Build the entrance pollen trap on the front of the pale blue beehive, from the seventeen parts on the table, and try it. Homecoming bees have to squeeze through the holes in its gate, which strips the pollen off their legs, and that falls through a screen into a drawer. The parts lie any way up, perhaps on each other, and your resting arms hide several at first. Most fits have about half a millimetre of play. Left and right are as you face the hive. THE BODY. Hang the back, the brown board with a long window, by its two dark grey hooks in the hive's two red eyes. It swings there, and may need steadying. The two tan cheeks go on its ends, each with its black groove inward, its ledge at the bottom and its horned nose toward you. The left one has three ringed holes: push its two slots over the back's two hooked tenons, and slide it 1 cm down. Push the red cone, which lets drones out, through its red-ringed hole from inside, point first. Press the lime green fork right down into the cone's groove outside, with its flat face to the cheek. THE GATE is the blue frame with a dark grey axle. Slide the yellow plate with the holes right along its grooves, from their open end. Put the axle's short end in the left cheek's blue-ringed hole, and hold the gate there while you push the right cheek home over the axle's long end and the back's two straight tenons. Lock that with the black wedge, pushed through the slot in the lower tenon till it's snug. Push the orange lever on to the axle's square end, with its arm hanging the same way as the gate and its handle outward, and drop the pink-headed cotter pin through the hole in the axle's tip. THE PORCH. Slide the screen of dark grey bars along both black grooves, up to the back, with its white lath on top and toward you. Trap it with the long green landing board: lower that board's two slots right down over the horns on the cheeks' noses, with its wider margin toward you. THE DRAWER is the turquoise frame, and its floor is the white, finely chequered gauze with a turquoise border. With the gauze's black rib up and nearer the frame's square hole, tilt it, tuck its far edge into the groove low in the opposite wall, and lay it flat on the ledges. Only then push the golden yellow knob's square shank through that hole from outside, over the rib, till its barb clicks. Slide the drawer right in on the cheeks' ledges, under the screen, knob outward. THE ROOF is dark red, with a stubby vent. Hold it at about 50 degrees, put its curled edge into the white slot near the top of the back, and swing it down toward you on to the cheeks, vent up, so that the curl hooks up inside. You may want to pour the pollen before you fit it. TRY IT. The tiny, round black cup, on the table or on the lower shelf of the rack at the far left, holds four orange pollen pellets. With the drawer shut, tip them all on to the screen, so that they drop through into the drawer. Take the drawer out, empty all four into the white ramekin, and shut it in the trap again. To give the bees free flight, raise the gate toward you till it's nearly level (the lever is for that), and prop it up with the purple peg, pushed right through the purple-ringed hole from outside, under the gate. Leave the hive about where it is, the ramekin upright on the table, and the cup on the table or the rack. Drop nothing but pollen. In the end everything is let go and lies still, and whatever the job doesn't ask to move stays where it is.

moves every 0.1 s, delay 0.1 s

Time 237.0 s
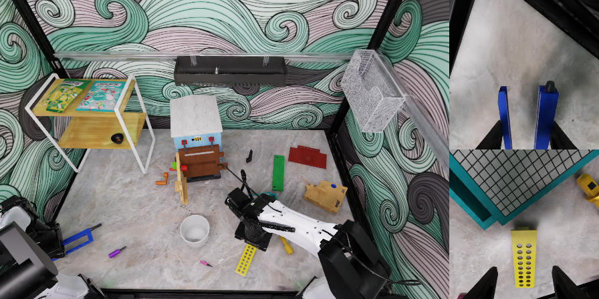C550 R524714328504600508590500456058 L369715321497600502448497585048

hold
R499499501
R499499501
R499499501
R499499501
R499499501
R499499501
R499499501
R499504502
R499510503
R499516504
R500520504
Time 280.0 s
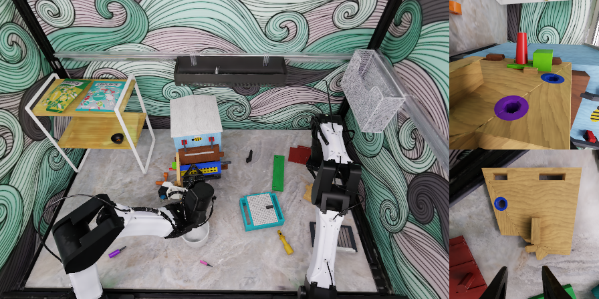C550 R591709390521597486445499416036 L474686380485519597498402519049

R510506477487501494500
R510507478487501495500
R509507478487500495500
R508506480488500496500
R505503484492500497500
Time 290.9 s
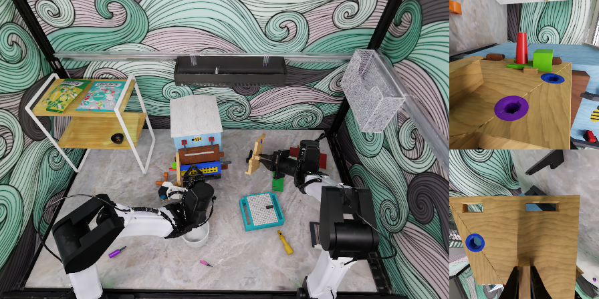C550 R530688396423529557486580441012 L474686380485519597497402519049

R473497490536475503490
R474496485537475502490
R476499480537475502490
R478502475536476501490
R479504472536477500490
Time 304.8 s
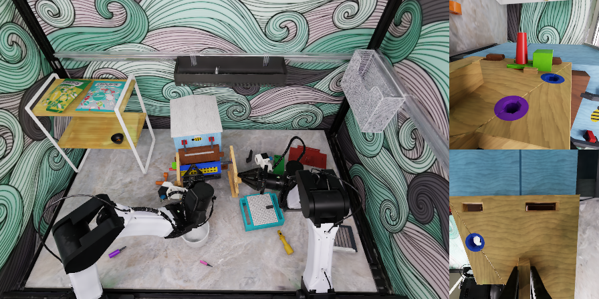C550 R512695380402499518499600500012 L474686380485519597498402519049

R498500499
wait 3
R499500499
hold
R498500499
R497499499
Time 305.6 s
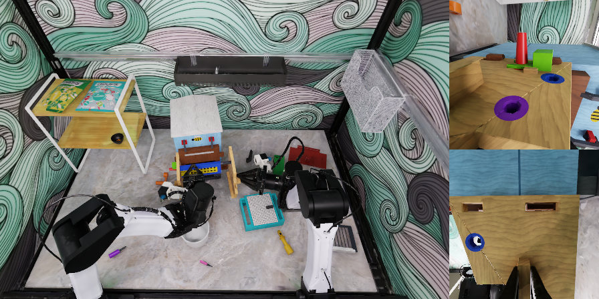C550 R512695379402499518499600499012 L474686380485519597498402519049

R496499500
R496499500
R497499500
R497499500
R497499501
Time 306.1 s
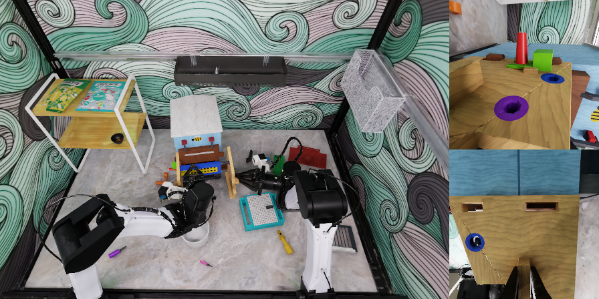C550 R510695379402500518499600499012 L474686380485519597498402519049

R497499501
R496499501
R496499501
R496499501
R497499501
R497499501
R497499501
R497499501
R497499501
R498499501
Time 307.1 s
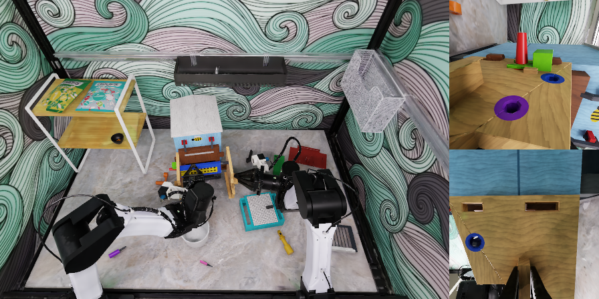C550 R509695379402500518499600499012 L474686380485519597498402519049

R498499501
R501499502
R503499502
R503499502
R503500502
R503500502
R502500501
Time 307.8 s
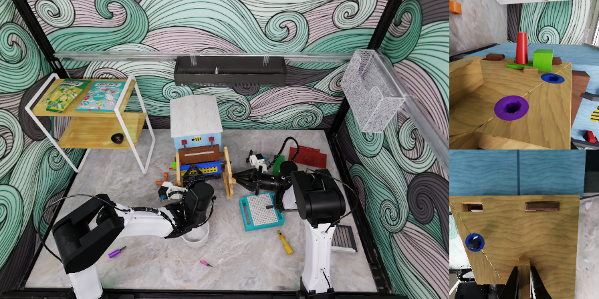C550 R508695379401500517499600499012 L474686380485519597497402519049

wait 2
R499500500
R498499499
R497499498
R496499498
R496499498
R496499499
R495499499
R495499499
R495499498
R495499499
R496499499
R497499499
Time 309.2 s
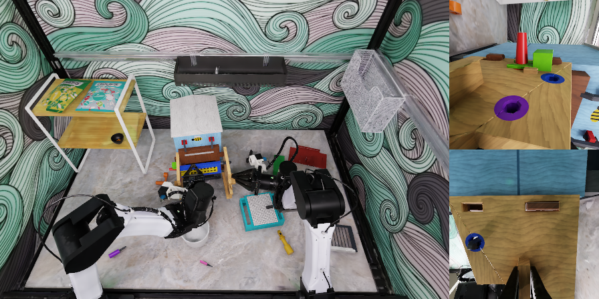C550 R507695379401500517499600499012 L474686380485519597497402519049

R497499499
R498499499
R498500499
hold
hold
R499499499
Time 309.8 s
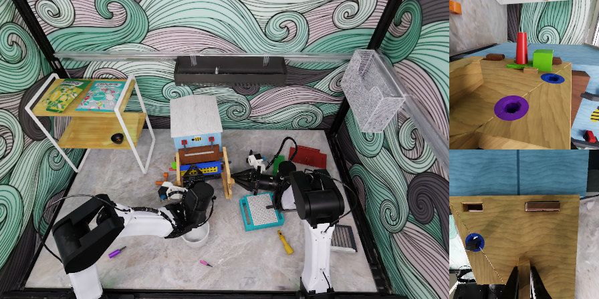C550 R506695379402500517499600500012 L474686380485519597498402519049

R499499499
R499499499
R498499499
R498499499
R497498498
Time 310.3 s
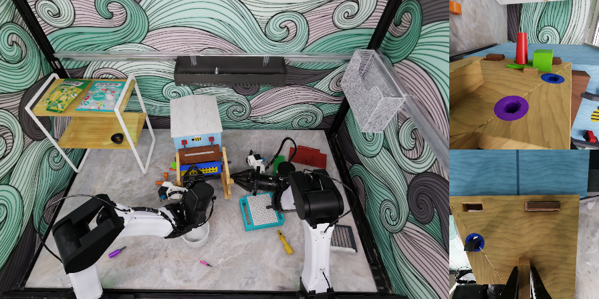C550 R506695379402500518499600500012 L474686380485519597498402519049

R497498499
R496498499
R493498499
R490499499
R490499499
R490499499
R492499500
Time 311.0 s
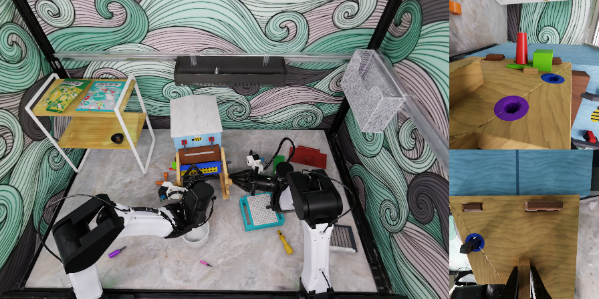C550 R505695378402500518499600500012 L474686380485519597498402519049

R492499500
R493499500
R493499500
R492499500
R492499500
R493499500
R493499500
R493499500
R493499500
R493499500
R493499500
R493499500
R493499500
R495499500
R496499501
R498499501
R500499501
R501499501
R503499502
R503499501
R503499501
R502499501
R501499500
R501498500
R500498500
R499498501
R498498501
R498499502
R497499502
R497500501
R496500500
R495500499
R495499498
R494498499
R494498499
R493498500
R492498501
R492498501
R491499501
R490499500
R490499500
R490499500
R490499500
R490499500
R490499500
R490499500
R490499500
R490499500
R490499500
R490499500
R490499500
R490499500
R490499500
R490499500
R491499500
R492499500
R499499501
R502499501
R504499502
R506499502
R509499502
R511499503
R511499502
R513500502
R514499502
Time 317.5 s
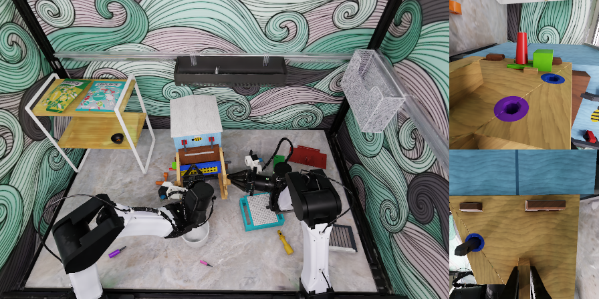C550 R503695378402500518499600500012 L474686380485519597497402519049

R514499502
R511499502
R509500501
R508500501
R508499501
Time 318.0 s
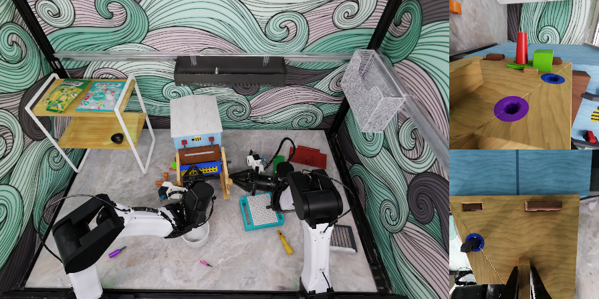C550 R505695378402500518499600500012 L474686380485519597497402519049

R508499501
R507500501
R504500500
hold
hold
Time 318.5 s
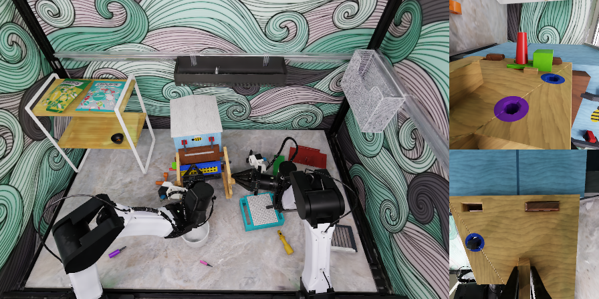C550 R507695379402500518499600499012 L474686380485519597497402519049

hold
hold
R500499500
hold
hold
R498499500
R498499500
R497499500
R497499500
R498499500
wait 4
R498499500
R498499500
R497499500
R496499500
R496499500
R495499500
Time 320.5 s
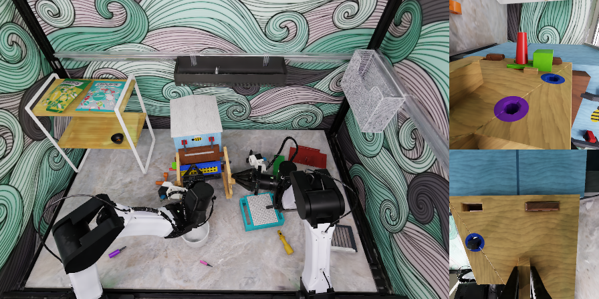C550 R507695379401500517499600499012 L474686380485519597497402519049

R495499500
R495499501
R493499500
R491499500
R492500500
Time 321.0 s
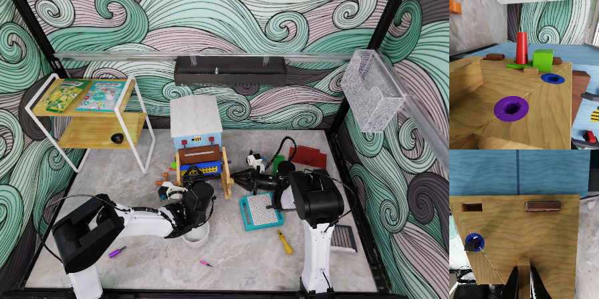C550 R505695379401500517500600499012 L474686380485519597497402519049

R493500500
R494500500
R494500500
R495500501
R495500501
R495500500
R495500501
R495500501
R495500501
R495500501
R495500501
R495500501
R495499501
R495500501
R495500501
R497500501
R499500501
R500500501
R502500502499501500490
R504500502
R505500502
R505500502
R505500502
R504500501
R504500501
R503499501
R502498500
R500499500
R500499501
R500499502
R499500502
R499500501
R498501501
R497500500
R497500499
R496499499
R496498499
R495498500
R494499501
R494499500
R493500500
R493500500
R493500500
R493500500
R493500500
R494500500
R494500500
R494500500
R494500500
R494500500
R494500500
R494500500
R494500500
R494500500
R495500500
R497500501
R498500501
R500500501
R501500501
R502500502
R504500502
R505500502
R505499502
R505499501
R504499501
R503500500
R503499500
R502498500
R502498501
R501498502
R500499502
R499500502
R499500501
R498501501
R498500500
R497500499
R497499499
R496498499
R495498500
R495498501
R494499501
R493500501
R493500501
R492500500
R492500500
R492500500
R492500500
R492500500
R492500500
R492500500
R492500500
R492500500
R492500500
R492500500
R492500500
R492500500
R492500500
R494500500
R495500500
R497500501
R499500501
R502500502
R504500502
R506500502
R509500503
R511500503
R511500502
R512500502
R512500502
R511500502
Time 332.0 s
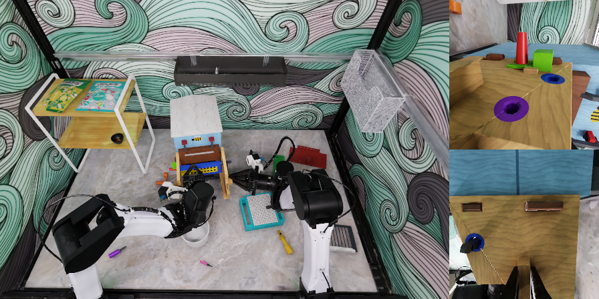C550 R505695379401500517500600499012 L474686380485519597497402519049

R510500502
R509500502
R509500502
R507500501
R504500501
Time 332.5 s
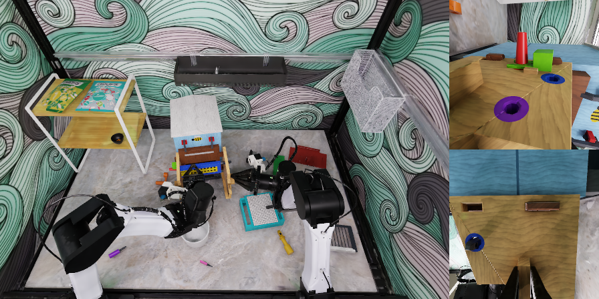C550 R507695379401500517500600499012 L474686380485519597497402519049

R502500500
hold
hold
hold
R500500500
hold
R499499500
hold
R498500500
R497500500
R497500500
R496499500
R496499500
R496499500
R496500500
R496499500
R497500500
R498500501
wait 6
R498500501
R497500500
R497500500
R496500500
R495499500
R494499500
R495499501
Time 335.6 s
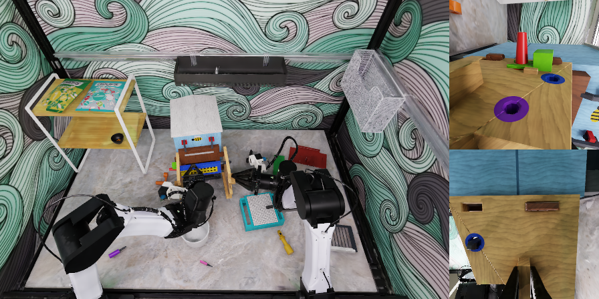C550 R506695379401500517499600498012 L474686380485519597497402519049

R496499501
R494499501
R491500500
R491500500
R490500500
R489500500
R489500500
R489500500
R489500500
R490500500
R490500500
R490500500
R490500500
R490500500
R490500500
R490500500
R490500500
R490500500
R490500500
R491500500
R492500500
R494500501
R496500501
R498500501
R501500501
R503500502
R505500502500500500490
R506500502
R507500502
R506500502
R504500501
R504500501
R504500501
R504500501
R504500501
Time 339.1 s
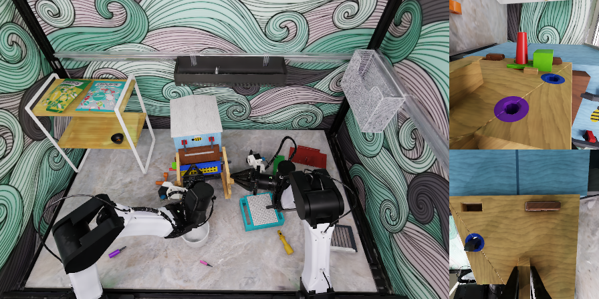C550 R506695379401500516500600498012 L474686380485519597497402519049

R504500501
R503500501
R503500501
R503500501
R503500500
R502500500
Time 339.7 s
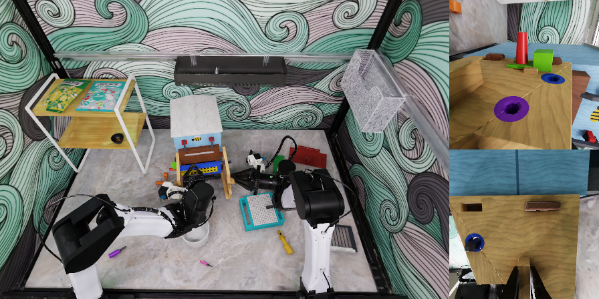C550 R507695379401500516500600498012 L474686380485519597497402519049

hold
hold
R499500500
R498500500
R497500499
R496500499
R496500499
R495500499
R495500499
R495500499
R495500499
R495500499
R496500499
R497500500
R498500501
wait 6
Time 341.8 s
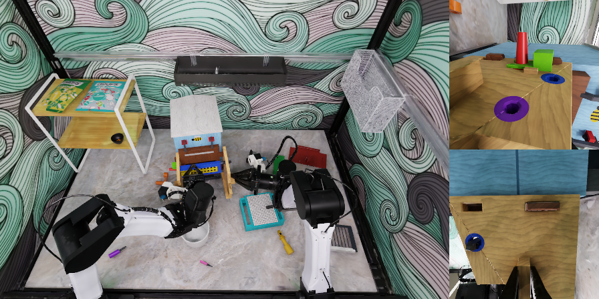C550 R507695379401500516499600498012 L474686380485519597497402519049

R498500500
R498501500
R497500500
R497499500
R494500500
R491500500
R492500500
R491500500
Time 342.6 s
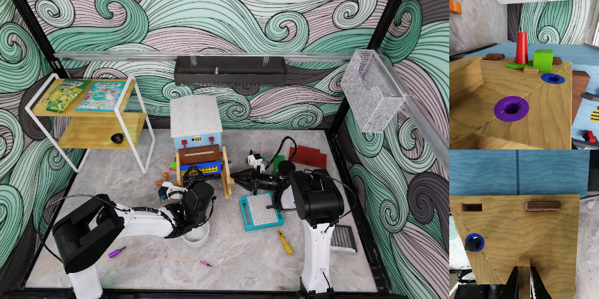C550 R506695379401500517499600499012 L474686380485519597497402519049

R489500500
R490500500
R490500500
R490500500
R490500500
R490500500
R490500500
R490500500
R490500500
R490500500
R490500500
R490500500
R490500500
R490500500
R491500500
R492500500
R495500501
R497500501
R499500501
R501500501
R503500502
R505500502
R506500502
R507500502
R505500501
R504500501
R504500501
R505500501
R504500501
R504500501
R504500501
R504500501
R503500500
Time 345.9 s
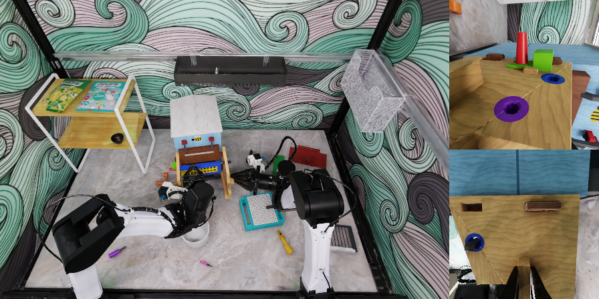C550 R506695379401500516499600498012 L474686380485519597497402519049

R503500500
R502500500
hold
hold
hold
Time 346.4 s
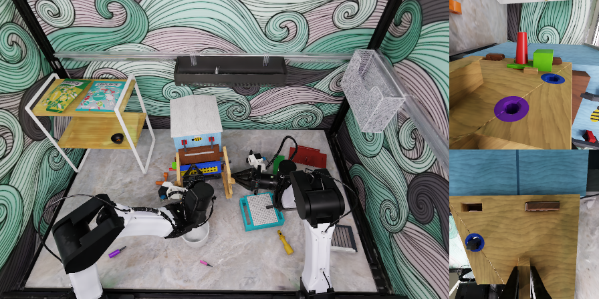C550 R507695379401500516499600498012 L474686380485519597497402519049

R499500500
R498500499
R497500499
R496500499
R495500499
R495500499
R495500499
R495500499
R495500499
R495500499
R496500500
R498500500
R498500500
R498500501
R498500500
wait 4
R498500500
R497501500
R496500500
R496499500
R494500500
R491501500
R491500500
R490500500
R489500500
R490500500
R490500500
R492500500
R496500501
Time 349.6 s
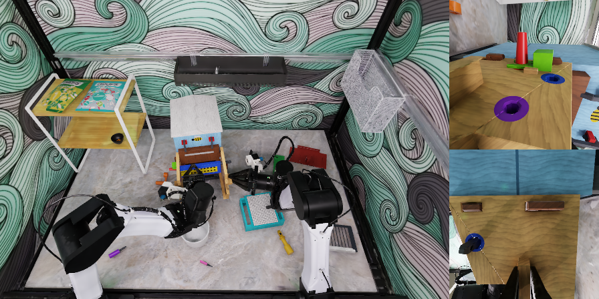C550 R504695378401500516500600499012 L474686380485519597497402519049

R498500501
hold
hold
L500500500500500500514
L500500500500500500513
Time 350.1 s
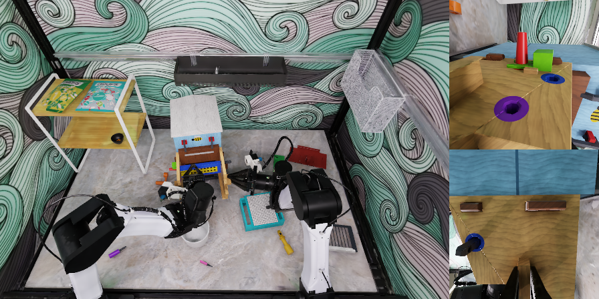C550 R503695378401500516500600499012 L474686380485519597497402519049

L500500500500500500512
L501497501
L502495502
L502495502
L502495501
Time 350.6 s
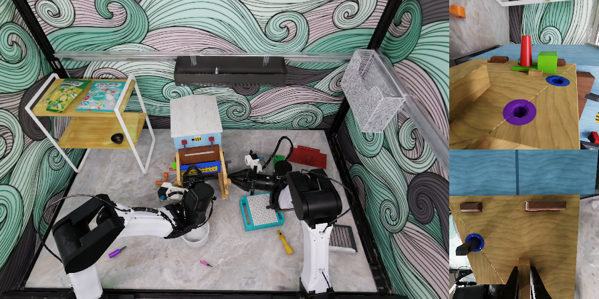C550 R503695378401500516500600499012 L473687380485520597499402521061

L502495501
L502496501
L502496501
L501497501
L501498501
hold
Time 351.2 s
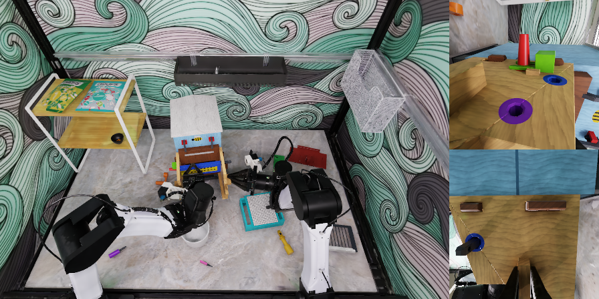C550 R503695378401500516500600499012 L473687380485519597498402519061

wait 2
L501498497
L502498493
L502497487
L502496482
L501496480
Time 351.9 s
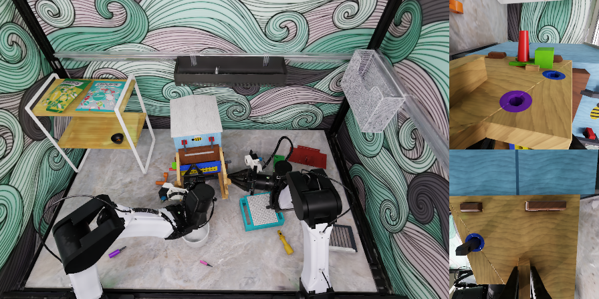C550 R503695378401500516500600499012 L475686378486519597497402519061

L497495481
L494496487
L493498489
L493499489
L494499487
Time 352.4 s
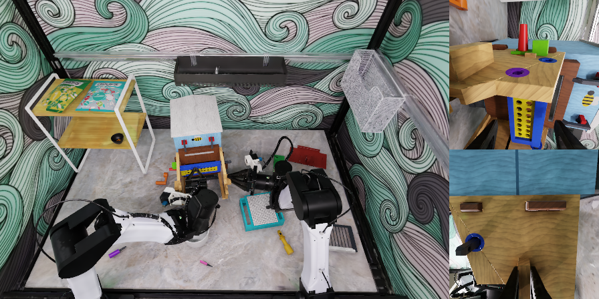C550 R503695378401500516500600499012 L476685373486519597497402518061

L494497486
L494497486
L493498489
L493500492
L493500495
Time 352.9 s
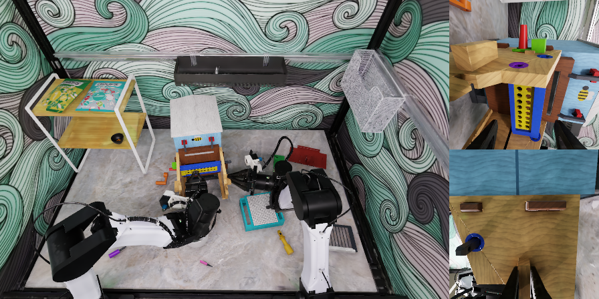C550 R503695378401500516500600499012 L477684371486518597496402518061

L493500495
L493500495
L494500495
L495500496
L497500498
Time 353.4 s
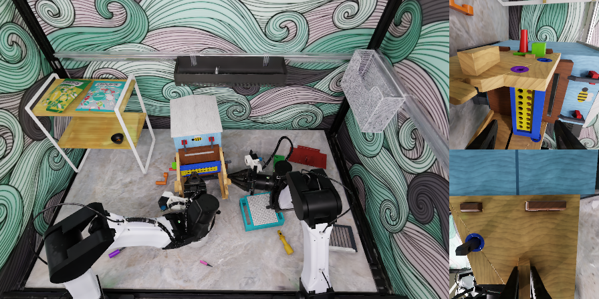C550 R503695378401500516500600499012 L475684370485519597497402519061

L498501499
hold
hold
hold
hold
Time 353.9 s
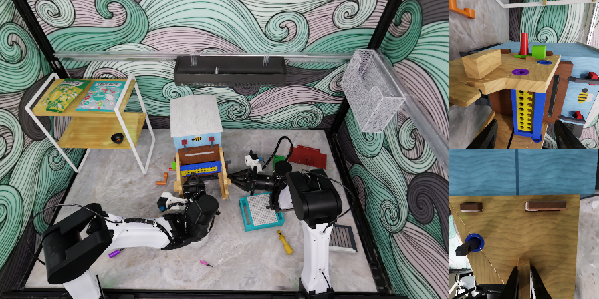C550 R503695378401500516500600499012 L475685369485519597498402519061

R500500501500501500514
R500500501500501500512
R500500501500500500511
R500501493499495500500
R500502490498493500500
R500503489498493500500
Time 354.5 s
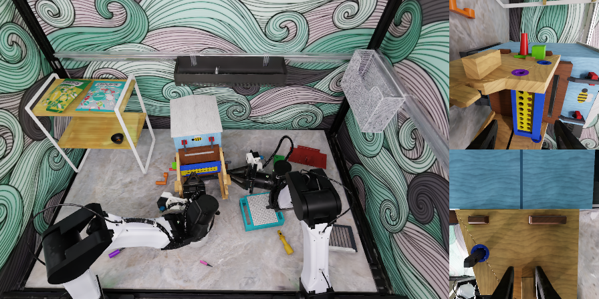C550 R503694382403499522500600500023 L475685369485519597498402519061

R500503490498494500500
R500503491499495500500
R500503494499496500500
R500503496
R500503498
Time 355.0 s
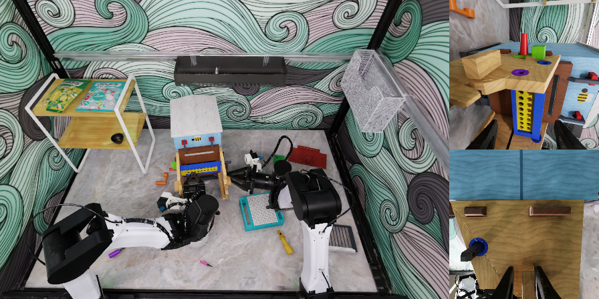C550 R503694379401499516499600500023 L475685369485519597498402519061

R500503499
R500503500
R500503501
R500502501
hold
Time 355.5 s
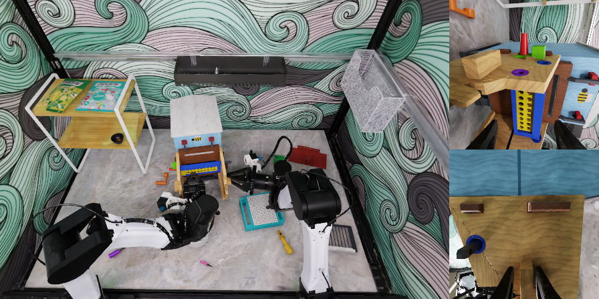C550 R503695378401499515499600499023 L475685369485519597498402519061

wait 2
R504500500
R508500500
R515500498
R519500497
R520500495
R515498494
